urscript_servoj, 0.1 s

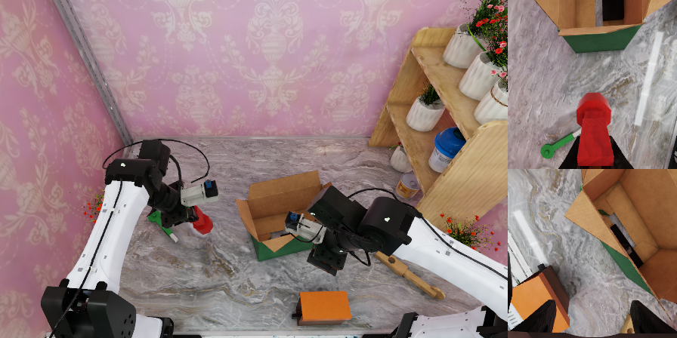R joints 54 76 79 -72 4 -14, 181 -80 220, 25 24 -94, 90 -41 14, 72. L joints -4 82 84 -80 22 71, 269 225 223, 17 -39 -91, -97 -24 -7, 22. Camera -117 69 891, 62 0 -78, 0 -100 0
servoj([0.9403, 1.3243, 1.3814, -1.2508, 0.0709, -0.2441]) # right
rq_move(56) # right
servoj([-0.0695, 1.4232, 1.4736, -1.3995, 0.3776, 1.2319]) # left
rq_move(194) # left

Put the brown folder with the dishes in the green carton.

servoj([1.0425, 1.2958, 1.3551, -1.3829, 0.0553, -0.2765]) # right
rq_move(17) # right
servoj([-0.0766, 1.4303, 1.4975, -1.4135, 0.3753, 1.2233]) # left
rq_move(224) # left
